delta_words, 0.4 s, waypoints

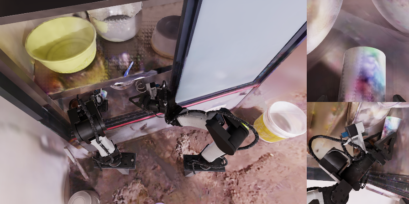R -81 732 418, -92 21 32, 29 93 22, 78. L -301 874 513, -4 52 85, 99 12 -3, 63. Camera 909, 2 87 49, 100 -2 0

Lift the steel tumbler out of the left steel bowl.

R right 0 tipaway 0 close 1 L left 1 down 9 near 5 tipnear 1 ccw 1 tipright 1 open 1
